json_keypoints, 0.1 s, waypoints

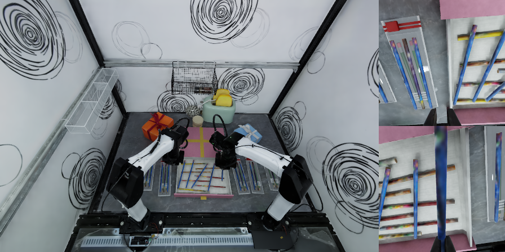R 237 -101 115, -2 -1 -100, -18 -98 1, 6. L 256 158 125, 1 0 -100, -10 -99 -1, 11. Camera -117 97 884, 64 -2 -77, -1 -100 2
{"right": {"points": [238.9, -99.1, 235.0, 239.5, -87.8, 114.8, 234.7, -113.3, 115.2]}, "left": {"points": [255.6, 157.9, 245.1, 254.7, 143.3, 125.1, 257.8, 173.7, 125.2]}}

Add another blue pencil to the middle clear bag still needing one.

{"right": {"points": [251.2, -113.0, 251.2, 250.8, -103.6, 131.2, 250.0, -123.6, 131.3]}, "left": {"points": [257.7, 116.4, 250.9, 256.8, 101.8, 130.9, 257.8, 132.0, 131.0]}}
